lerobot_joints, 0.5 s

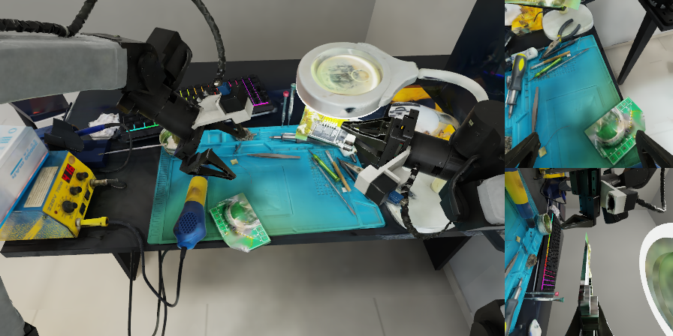R joints 1 87 20 69 -61 -89, 312 -157 195, 48 88 2, -4 0 100, 9. L joints -24 108 82 -46 47 72, 318 29 143, -11 -75 -65, -97 21 -8, 92. Camera -84 10 551, 67 -2 -74, -4 -100 0
{"right_j1.pos": 1.1, "right_j2.pos": 87.0, "right_j3.pos": 20.4, "right_j4.pos": 69.3, "right_j5.pos": -60.6, "right_j6.pos": -89.1, "right_grip.pos": 10, "left_j1.pos": -24.3, "left_j2.pos": 107.9, "left_j3.pos": 82.0, "left_j4.pos": -46.1, "left_j5.pos": 47.0, "left_j6.pos": 71.6, "left_grip.pos": 99}

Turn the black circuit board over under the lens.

{"right_j1.pos": 0.8, "right_j2.pos": 87.3, "right_j3.pos": 20.8, "right_j4.pos": 67.2, "right_j5.pos": -60.9, "right_j6.pos": -88.4, "right_grip.pos": 3, "left_j1.pos": -24.3, "left_j2.pos": 107.9, "left_j3.pos": 82.0, "left_j4.pos": -46.1, "left_j5.pos": 46.9, "left_j6.pos": 71.6, "left_grip.pos": 100}
